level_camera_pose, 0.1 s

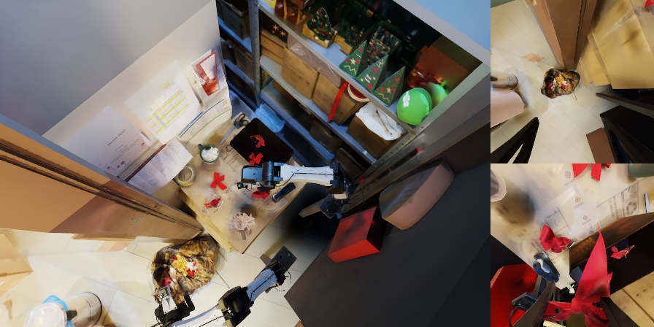R 74 1178 261, -5 98 18, -26 -18 95, 49. L -288 1230 -230, -19 87 46, 92 -1 40, 95. Camera 1351, 0 96 27, 100 0 0
R518794315495598518474482595049 L428808192481587546592499540095

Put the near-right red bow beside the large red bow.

R501807320495598520443481580042
